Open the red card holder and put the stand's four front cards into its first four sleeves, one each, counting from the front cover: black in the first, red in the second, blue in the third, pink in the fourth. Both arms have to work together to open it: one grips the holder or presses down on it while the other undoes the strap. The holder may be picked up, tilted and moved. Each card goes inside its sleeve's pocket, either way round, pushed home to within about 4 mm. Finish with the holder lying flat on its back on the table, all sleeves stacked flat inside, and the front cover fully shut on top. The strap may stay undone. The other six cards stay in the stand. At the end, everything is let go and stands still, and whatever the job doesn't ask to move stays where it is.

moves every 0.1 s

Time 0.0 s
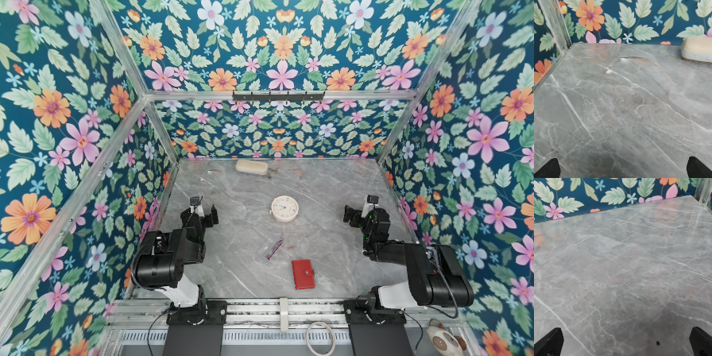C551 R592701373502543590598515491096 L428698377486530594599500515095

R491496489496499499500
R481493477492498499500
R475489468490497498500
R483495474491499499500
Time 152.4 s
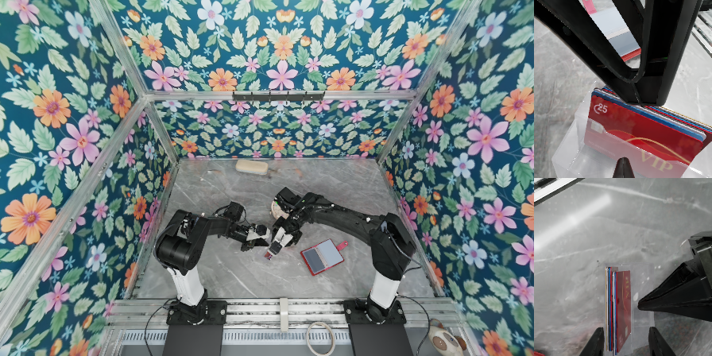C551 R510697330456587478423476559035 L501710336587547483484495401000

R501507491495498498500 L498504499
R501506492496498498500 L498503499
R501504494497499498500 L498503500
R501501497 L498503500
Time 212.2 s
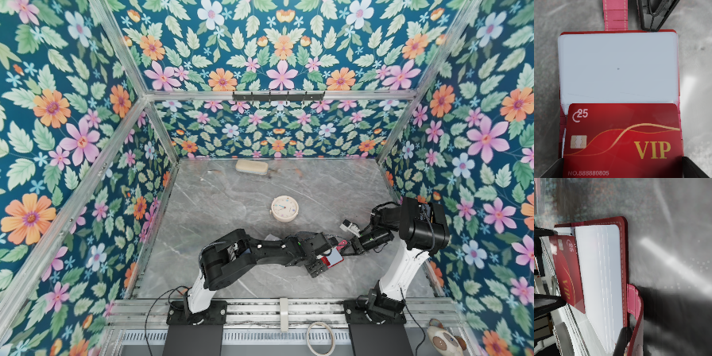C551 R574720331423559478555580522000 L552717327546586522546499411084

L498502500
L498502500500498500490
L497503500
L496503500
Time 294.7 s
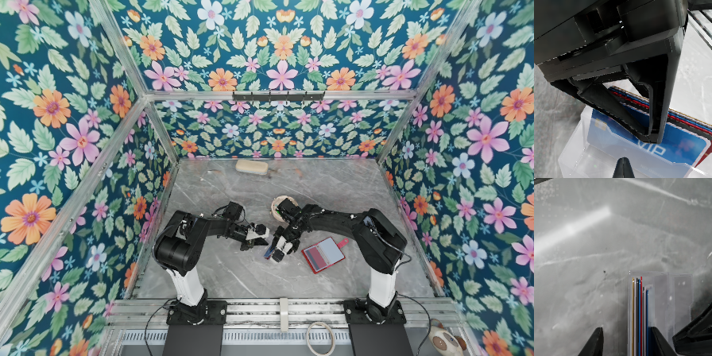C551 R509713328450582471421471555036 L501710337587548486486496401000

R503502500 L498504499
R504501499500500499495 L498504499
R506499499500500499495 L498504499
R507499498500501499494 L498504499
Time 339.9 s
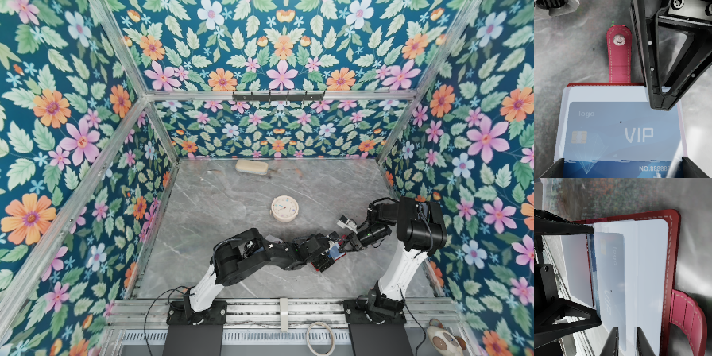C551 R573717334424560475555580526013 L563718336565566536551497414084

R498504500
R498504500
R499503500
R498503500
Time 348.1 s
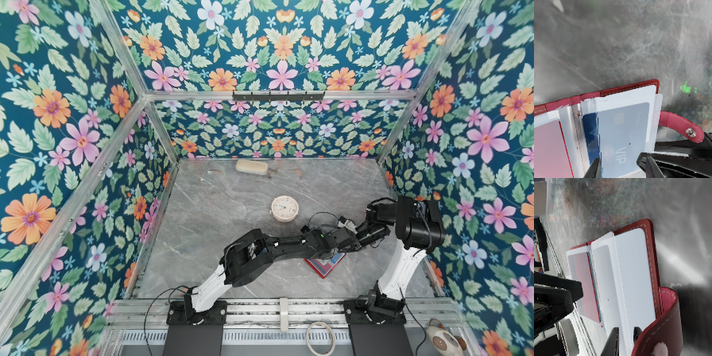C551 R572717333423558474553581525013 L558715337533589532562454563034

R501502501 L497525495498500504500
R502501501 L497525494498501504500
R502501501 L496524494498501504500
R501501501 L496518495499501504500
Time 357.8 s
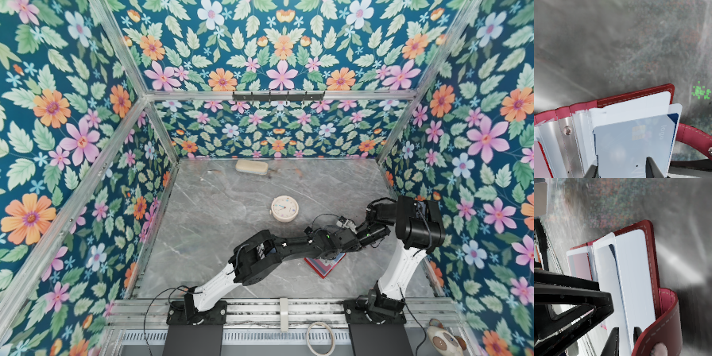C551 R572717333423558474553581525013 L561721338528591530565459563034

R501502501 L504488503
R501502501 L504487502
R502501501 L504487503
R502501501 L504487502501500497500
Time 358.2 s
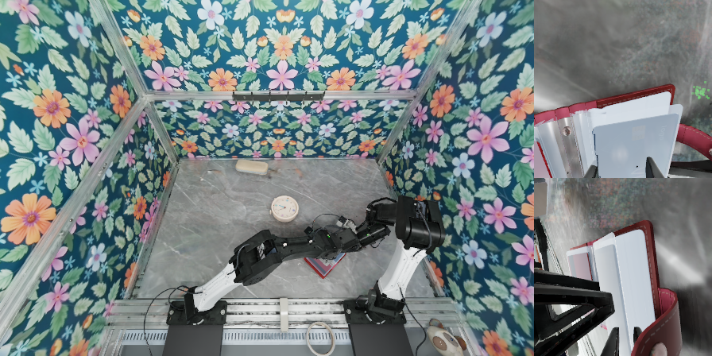C551 R572717333423558474553581525013 L561721338528591530566459564034

R502501501 L504487503501500497500
R501502501 L504487502501500497500
R501502501 L504487502501500497500
R502502501 L504488502501500497500
R502502501 L504488502501500497500
R502501501 L503488502501500497500
R501501501 L503488502501500497500
R501502501 L503489502501500497500
R502502501 L503489502501500497500
R502502501 L503489502502500497500
R502501501 L503489502502499497500
R501501501 L503489502
R501502501 L503490502
R502502501 L503490502
R502502501 L503491502
R502502501 L503491502
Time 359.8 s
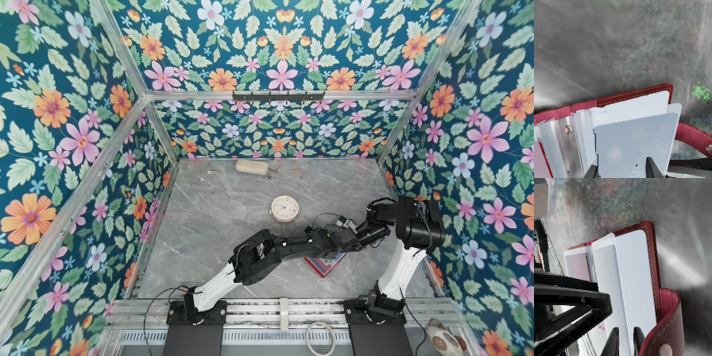C551 R572717334422558475552582525013 L561721338528591529565459564034

R502502500 L503493501
R502502500 L503496501
R502502499 L503497501
R502503499 L503497501
R502503500 L503497501
R502503500 L502497501
R502503499 L502497502
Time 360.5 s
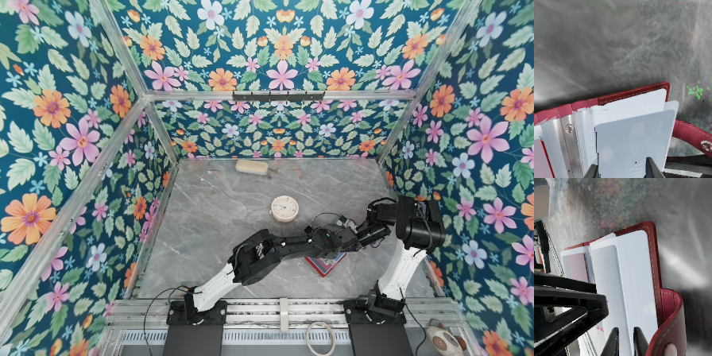C551 R572717334422557475552582525013 L561720338529591530565458564034

R502503499 L502498502
R502503499 L502498502
R502503499 L502498502
R501503499 L502498502
R502503499 L502498501
R502502499 L502498501
R501502499 L502498501
R501503499 L499495499
R502503499 L496493496
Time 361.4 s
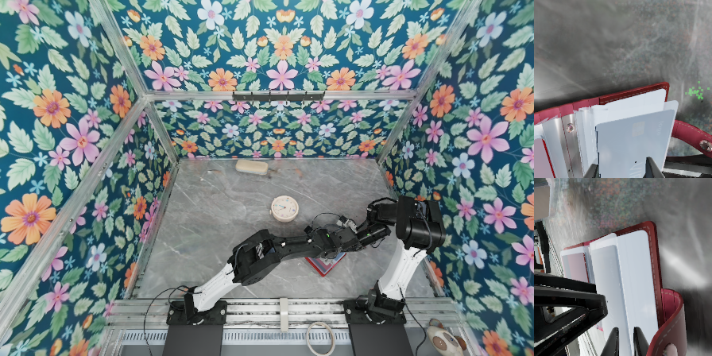C551 R572717334422557475552582524013 L561720338529591530564458564034

R502503499 L493482493505507499486
R502503499 L491473492509514499486
R502503499 L486471489513520499488
L469494478513524508500
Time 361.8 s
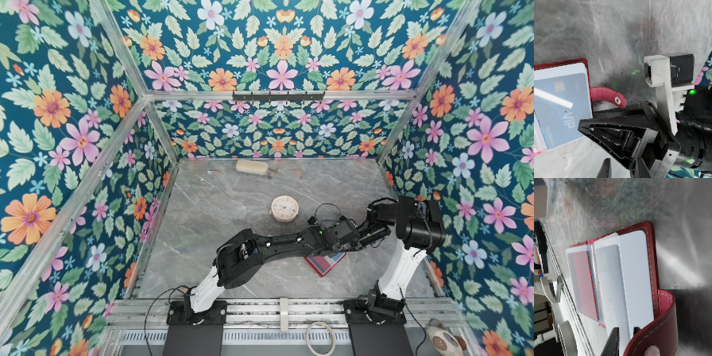C551 R572717334422558475553581525013 L565695341551575543556434550019

L453536466510526521494
R501501499 L457566468504521528495
R501501499 L465572474498515529500
R501502499 L471567480495510526500
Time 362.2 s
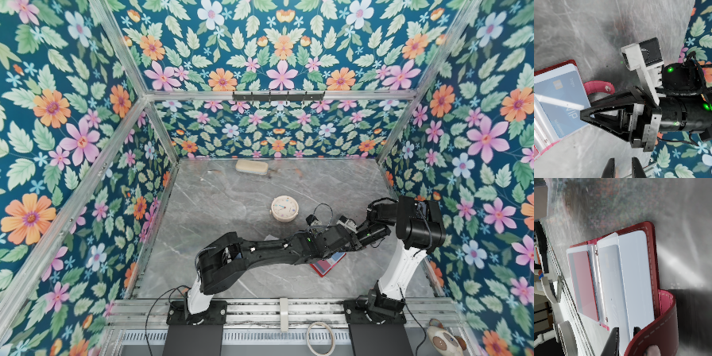C551 R572717334422558475553581525013 L562691338557568546561428533014

R501501499 L471565481493508525500
R501502499 L469568480492507526500
R501502499 L468568480491506527500
R501502499 L470565481491505526500
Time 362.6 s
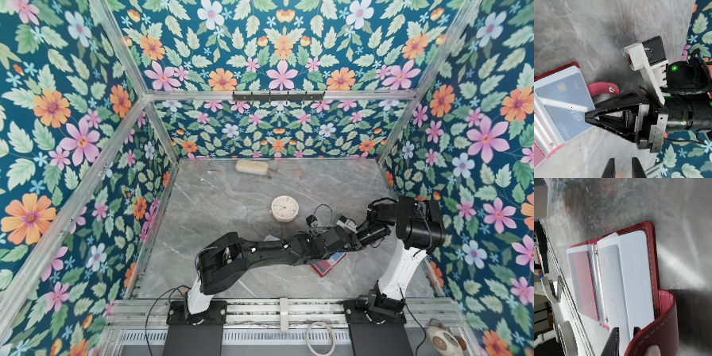C551 R572717334422558475553581525013 L561694337556570545564429530014

R501502499 L465553476496511523500
R497497496500491498500 L458542472502516520500
R493493494501484497500 L455523471508520516500
R490489491501478496505 L463492475513522507494
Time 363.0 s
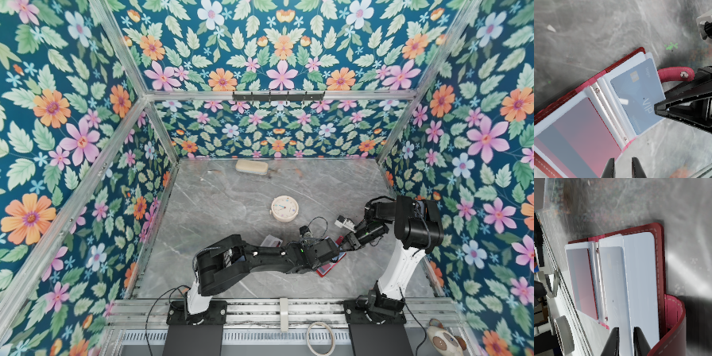C551 R571717334426561470552579531013 L550708329548579539580442518012

R489485489500476497505 L474470479516523500494
R489482488501483496508 L475471483516524498500
R490479486502491495506 L473481484516524501500
R490476484503498495508 L469490488516524503494
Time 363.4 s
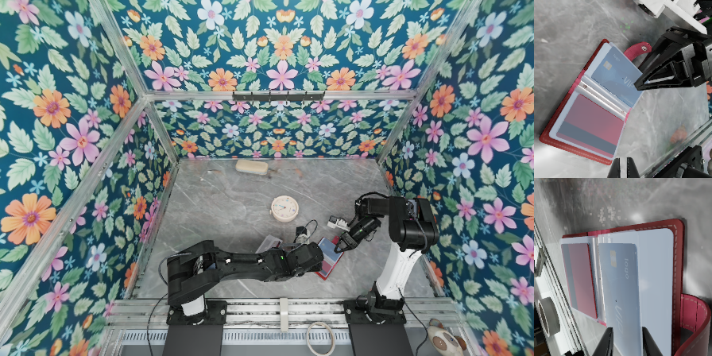C551 R568716332438568461550573546022 L544698324561569538577438488003

R489474484503501494505 L467492491516524503494
R486474485505504494500 L463492497516524503500
R483476485507506493500 L459491503516524502500
R482479483508508492500 L457493509516524502500
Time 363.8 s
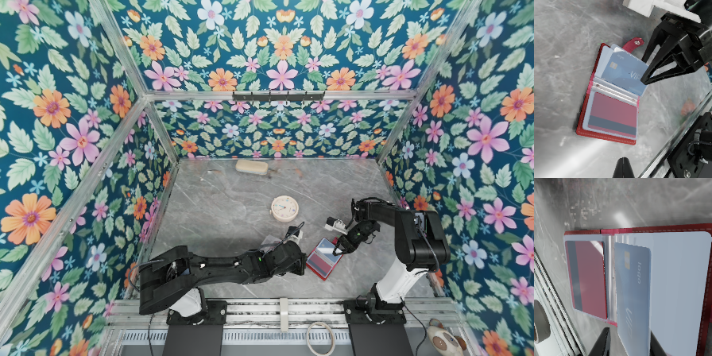C551 R565713328445578470556561556026 L533695323570562535571441462000

R482481484509509492500 L457496510515525502500
R487484489505508495500 L471499505511520503500
R487488490505508495505 L471501503510521503500
R486491489506508494505 L468502503511523503500
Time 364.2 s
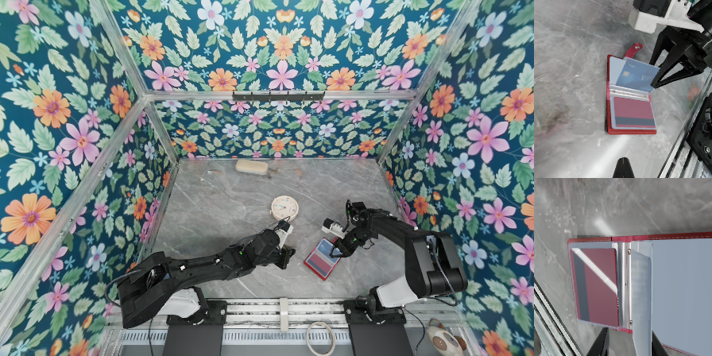C551 R561711325452586482563548561029 L523692328576557531563448442000

R487492486505507496500 L471504501508519503500
R487490487507507496500 L468503502509520502500
R487493489508508495500 L468503499509524502500
R489494489506507496500 L471505497506520503500
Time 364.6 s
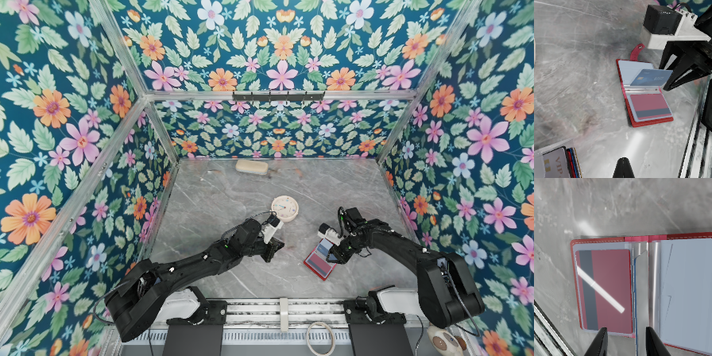C551 R557711321459591492567536565030 L514690334581552528553457427000

R488495488507506496500 L468505497506522503500
R488497489509507495500 L466507493506525503500
R490497489507506496500 L470508492503521503500
R494487495504507499500 L471508492504522502500
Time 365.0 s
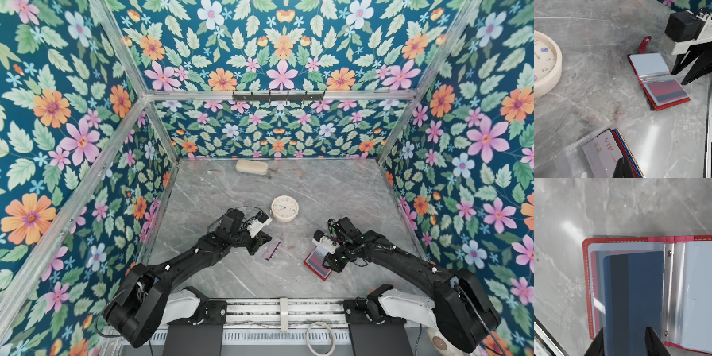C551 R553712317466594501569524568030 L504691337583551522542468415000

R499477501500508501500 L474507492505526501500
R501469502499506502500 L472509497505526501500
R500461501499504503500 L474509496505525500500
R500468498498503503500 L480510488504526499500
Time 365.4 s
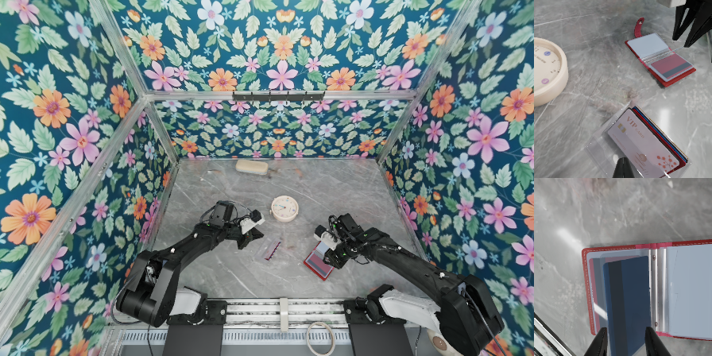C551 R553706320467594506572522566030 L496694341585552512525481405000

R500479493497502503500 L481510486504525498500
R500488490495501502500 L483509487502523497500
R499489491496501503500 L485507486500521497500
R498488493497501503500 L488504485498518496500
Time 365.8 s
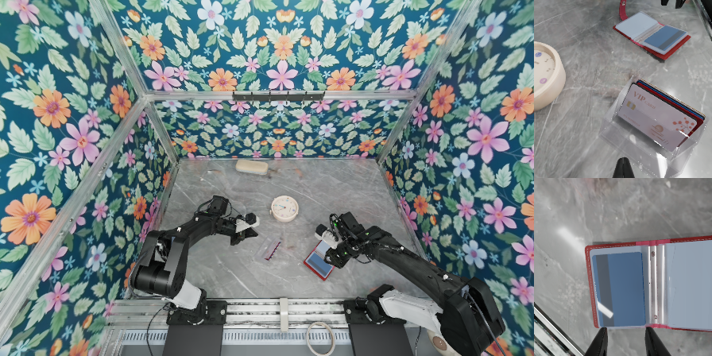C551 R554705319468594504572522565030 L491698342585553501505494400000

R498488495498501503500 L492500482495513496500
R497489496498501504500 L493498482493510495500
R497491497498501504500 L494497483491508495500
R497496496498501503500 L493497486490507495500
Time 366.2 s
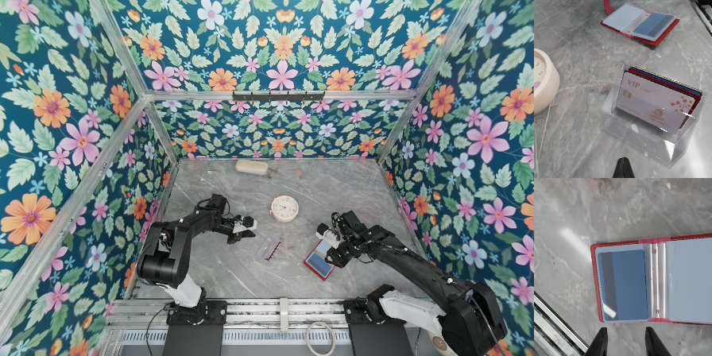C551 R554702318466594504573524564030 L488700342585553495493502400000

R497498497 L493497486490506496500
R498499499 L493497486490506496500
L495496485489505496500
L497495485487503496500
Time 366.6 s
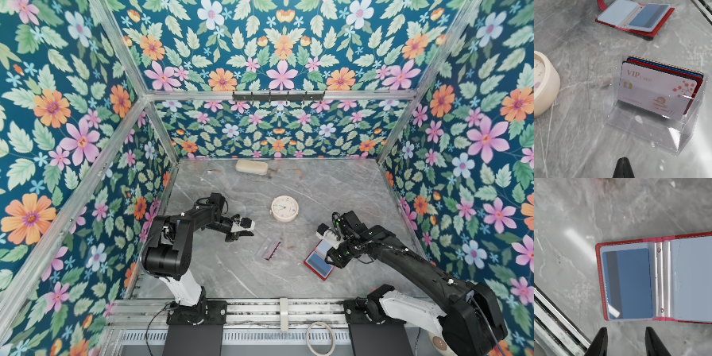C551 R554702318465594503573526564030 L486702343584554493486508401000

L498493483485501496500
L499492483484500496500
L499492484484499496500
L499492485484498496500
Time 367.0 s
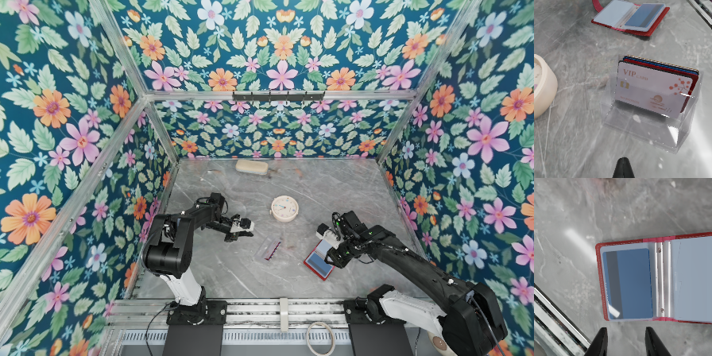C551 R554702318465593503573526564030 L486702342584553491485508401000

L500493485484498496500
L500494485486499497500
L500496486488499499500
L499497487490499500500
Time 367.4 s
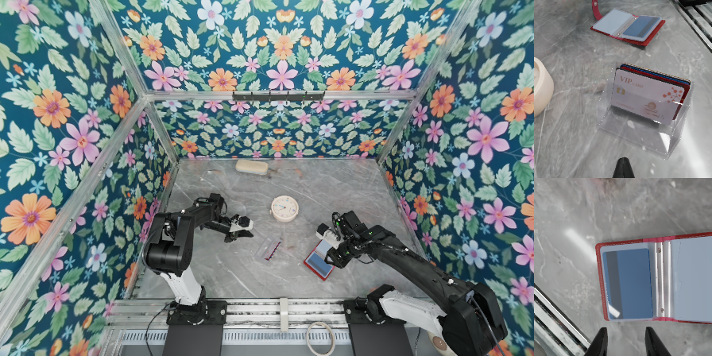C551 R554702318465593503573526564030 L486700341586549488486501401000

L499498489492499501500
L499499492495500501500
L499500495497500501500
L500500497
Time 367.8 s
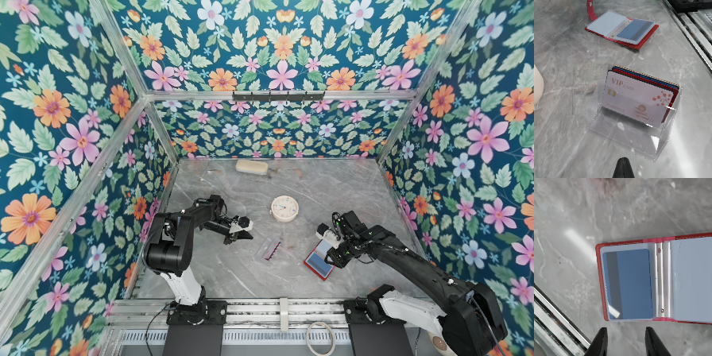C551 R554702318464593503573526564030 L486700339586549485486495401000

hold
hold
hold
R492497501502492501500 L511505498501499500500
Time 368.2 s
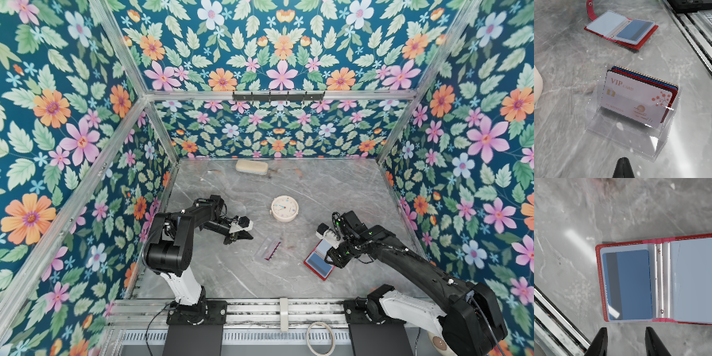C551 R553702318464593503573526564030 L486700339586549486487495401000

R485494502505484502500 L523509496
R478491504507477503500 L532513494501498500500
R475489504508473504500 L537512497502497500500
R474489504508471505500 L529508504503496499500
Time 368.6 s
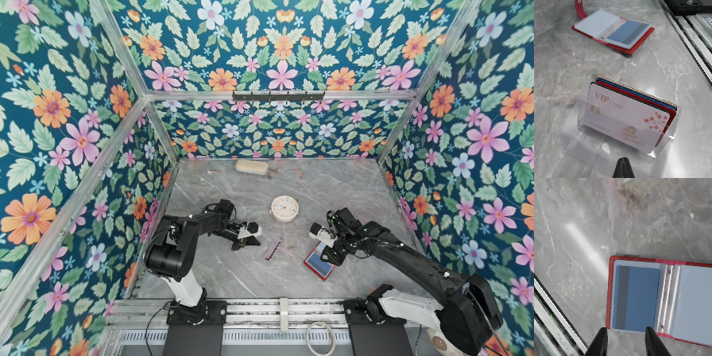C551 R548700319462593501559523578030 L495704334586549483486490401000

R474488503508471506500 L520504510505496499500
R474489502508470506500 L514502512506496500500
R473490501508470506500 L512503509505497500500
R473491501508469506500 L509503505504499501500
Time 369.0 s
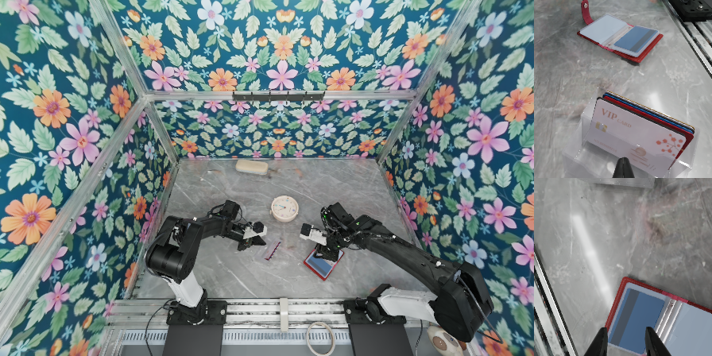C551 R542697321458591498535518592030 L499705336587548486489491401000

R473492500508469506500 L505503505505499501500
R473493500508469506500 L502503506505499502500
R473495500508469506500 L501503505505499502500
R474497500508470505505 L501503504505500502500
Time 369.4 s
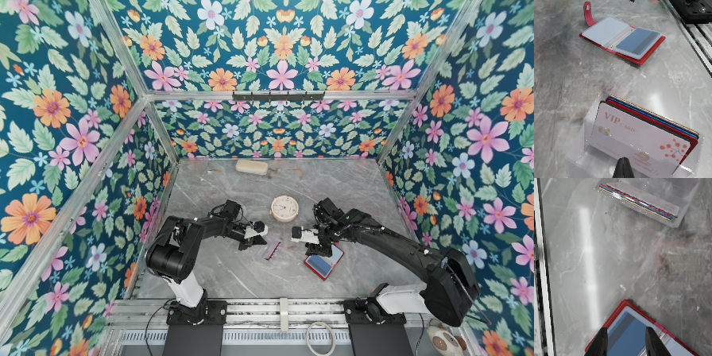C551 R535695322456590493507511599031 L500704336587547487490491401000

R476498499508470505505 L501503503505500502500
R476498499508470506500 L501507502504500502500
R476499499507470506500 L500510502503500501500
R476500499507471506500 L500512502
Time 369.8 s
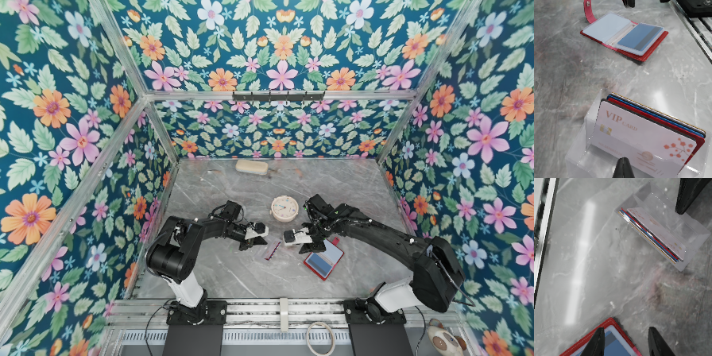C551 R529695324455589488480503598034 L500706336587549488490494401000

R476502498507470505500 L500514502
R477503496507470505500 L500515501
R477503496506470505500 L500515500
R478504496506470505500 L500513500
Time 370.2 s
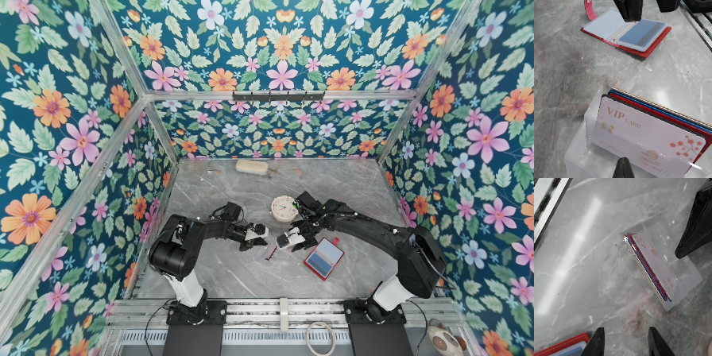C551 R522696327455588484455493589034 L500708337587548489490496401000

R479504495505471504500 L499512500
R482505493504472504500 L499511500
R485505492503475503500 L499509499
R489505491502478502500 L499508499
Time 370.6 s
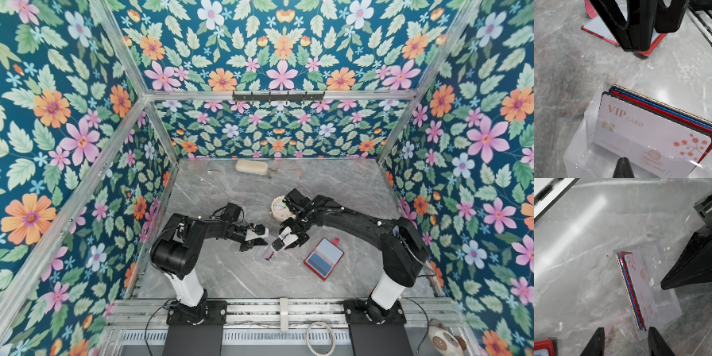C551 R515697329455587480435484574034 L500709337587548489490496401000

R495504490500484501500 L499508499
R496504489499486500505 L499507499
R497504490498487499505 L499507499
R495505490499487500500 L499506499
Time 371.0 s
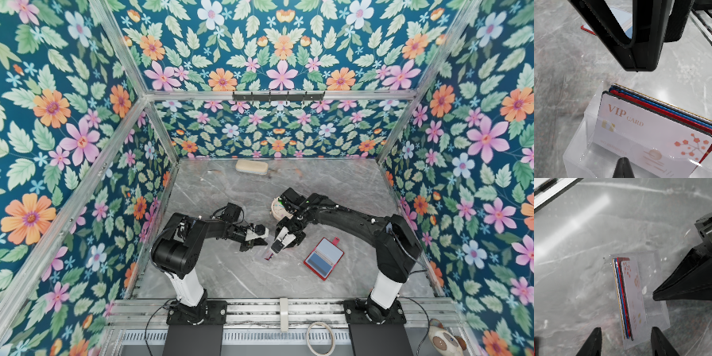C551 R513697330456587479427479565038 L500709337587548489489496401000

R495506490498487500500 L499506499
R496506489498487499500 L499506499
R497504490498490499500 L498506499
R500504489497493499500 L498505499499499503500
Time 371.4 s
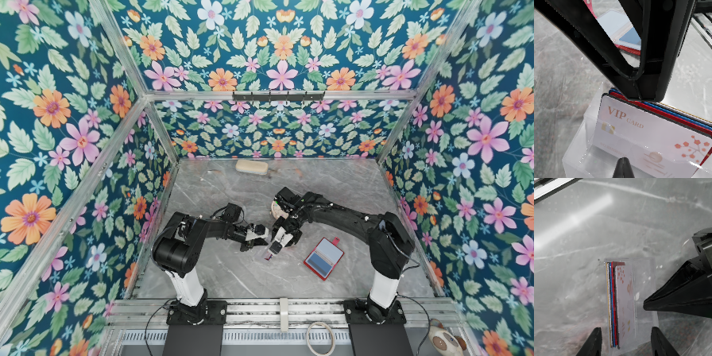C551 R510698331457587477422477558038 L501709337588547488489496401000

R504504488496495498500 L498505499499499503500
R504504489495497498500 L497505499499499503500
R504504489495497498500 L497505499499499503500
R504504490495498498500 L498505499499499503500
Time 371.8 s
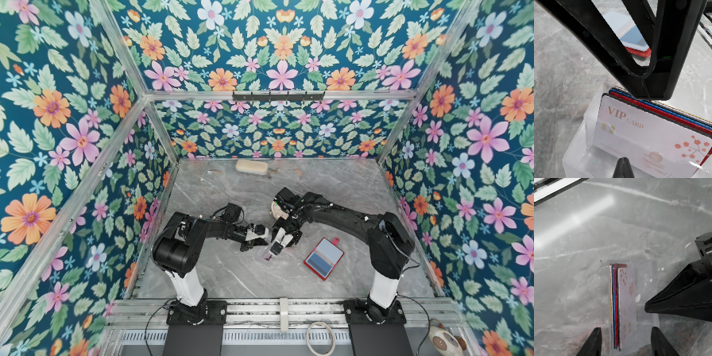C551 R511698330458587476420477556038 L501709337588547488489496401000

R503504491496498498500 L498505499499499503500
R502503493497499498500 L498505499499499503500
R501502496 L498504499
R501501498 L498504499
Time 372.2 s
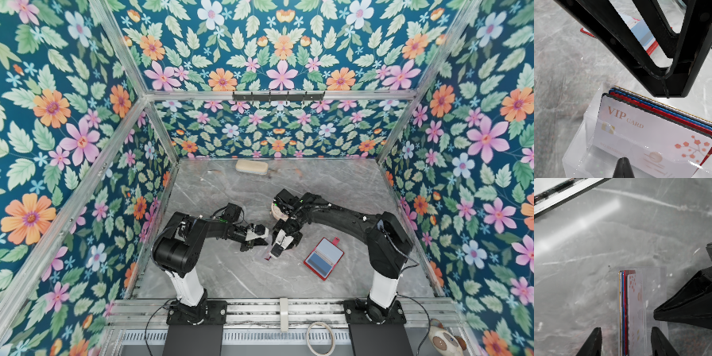C551 R511699328460587472419480556038 L501709337588547488489496401000

L498504499
L498504499
L498504499
L498504499
R499508500500499503500 L498504499
R497517500500498507500 L498504499
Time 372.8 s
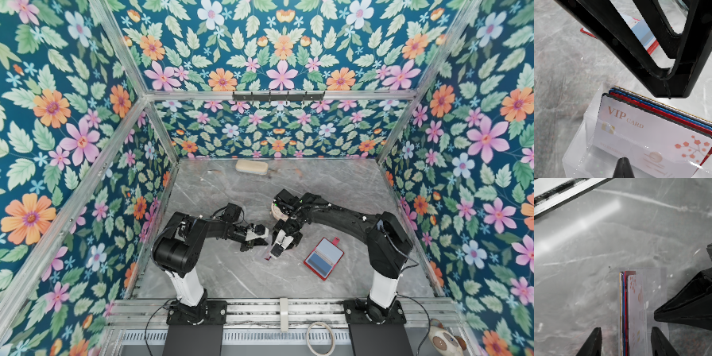C551 R511699328459587472419479555038 L501709337588547488489496401000

R496525499499497509500 L498504499
R496529499499497510500 L498504499
R493526503501498509500 L498504499
R493524506502499507500 L498504499
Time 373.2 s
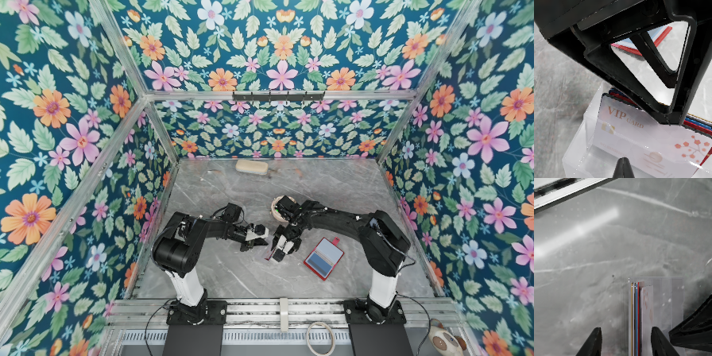C551 R511708326454583469419476553038 L501709337588547488489496401000

R493518507502499505500 L498504499
R495515506501500504500 L498504499
R498513504 L498504499
R500512502 L498504499
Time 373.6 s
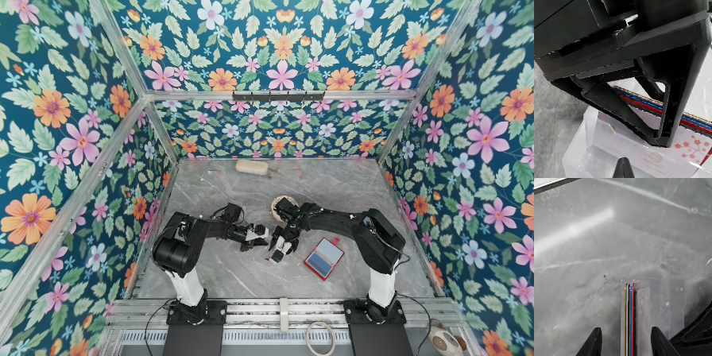C551 R509712327452582469419472552038 L501709337588547488489496401000

R502510501 L498504499
R503508500 L498504499
R505506499500500500495 L498504499
R507504498500500500495 L498504499
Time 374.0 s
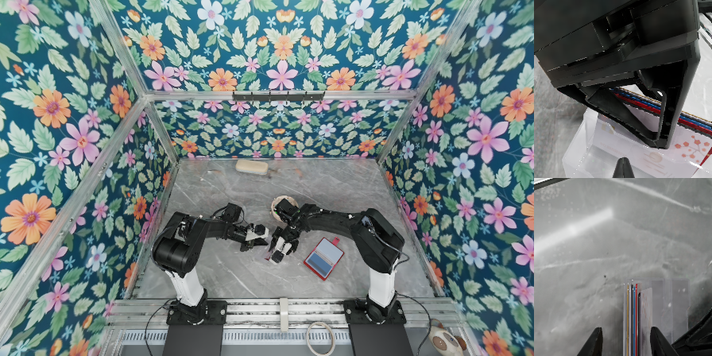C551 R509713327452582469419472552036 L501709337588547488489496401000

R507503498500501500494 L498504499
R507502498 L498504499
R507500499 L498504499
R509499498 L498504499
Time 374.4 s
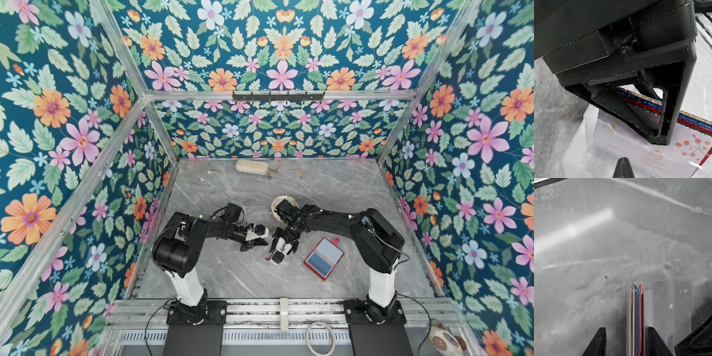C551 R509714327451581469419471552032 L501709337588547488489496401000

R510496497500501499495 L498504499
R511494496501501500495 L498504499
R511491497501501500495 L498504499
R511489497502501501500 L498504499
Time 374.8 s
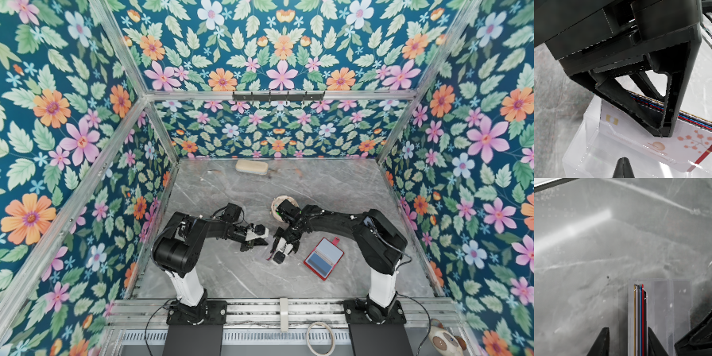C551 R509713327450581469420470552027 L501709337588547488489496401000

R509488498502501502500 L498504499
R509488497503501503500 L498504499
R508491497502501502500 L498504499
R507493497 L498504499
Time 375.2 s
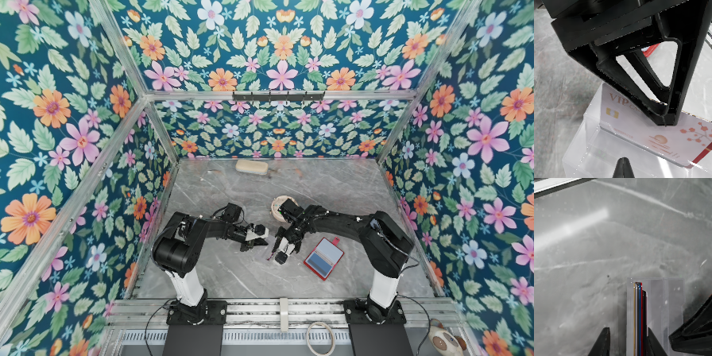C551 R510710326448581471421467551026 L501709337588547488489496401000

R507496498 L498504499
R506497498 L498504499
R506497498 L498504499
R506497498 L498504499
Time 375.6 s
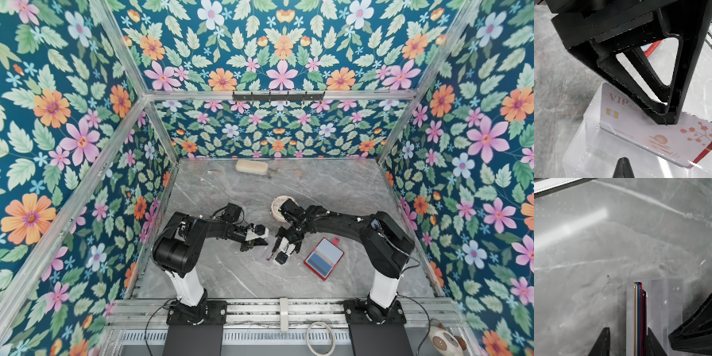C551 R511710326448580472421466551026 L501709337588547488489496401000

R506497498 L498504499
R504498499 L498504499
R503500499 L498504499
R502501499 L498504499
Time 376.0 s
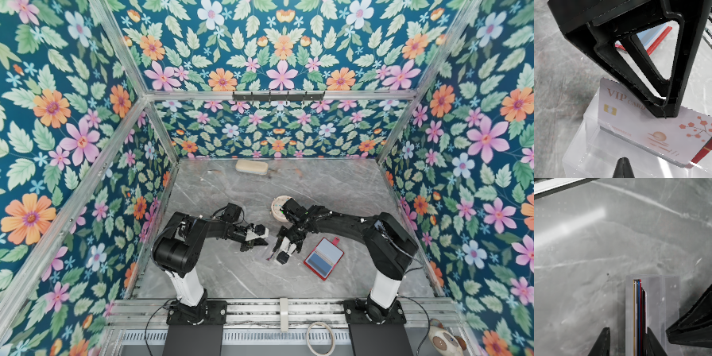C551 R511709327447580473422465551026 L501709337588547488489496401000

R502501498 L498504499
R502501499 L498504499
R502502498 L498504499
R502501499 L498504499
R502501499 L498504499
R502501499 L498504499
R501501499 L498504499
R501501499 L498504499
R502500498499500499493 L498504499
R503498498499500499493 L498504499
R503496498499500499490 L498504499
R502496498499500499493 L497504499
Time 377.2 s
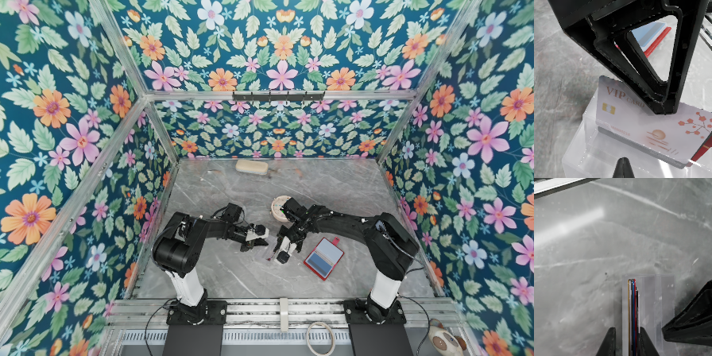C551 R511708327446580473422464551016 L501709337588547488488496401000

R501496498499500498491 L497504500
R500496498498500498494 L497504500
R499497499498500498494 L497504500
R499497500498500497500 L497504500
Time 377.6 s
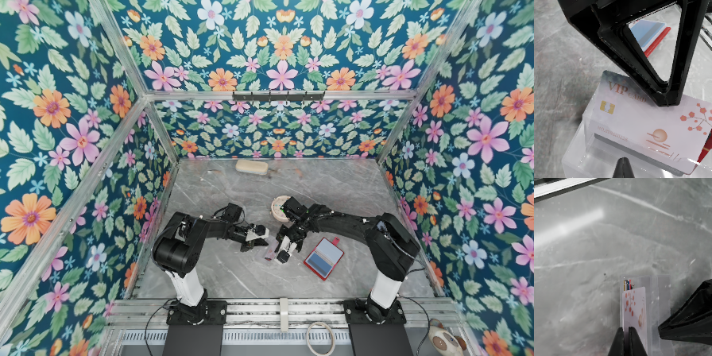C551 R511707327446580473422464551004 L501709337588547488488496401000

R497498501499500498495 L497504500
R497499501 L497504500
R497501502 L497504500
R498501502 L497504500
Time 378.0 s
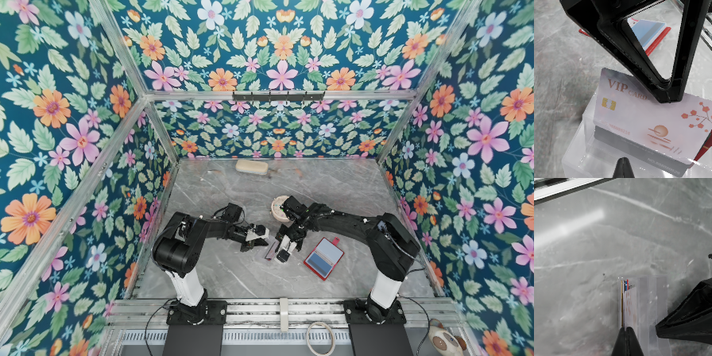C551 R511706327446580473422465551002 L501709337588547488488496401000

R498501502 L497504500
R498502502 L497504500
R498502502 L497504500
R498502502 L497504500
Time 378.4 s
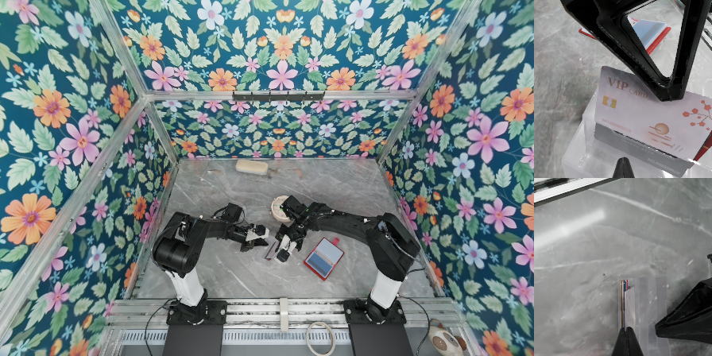C551 R511705327446580472421465551001 L501709337588547488488496401000

R498503502 L497504500
R498503502 L497504500
R498503503 L497504500
R499503502 L497504500499499502500
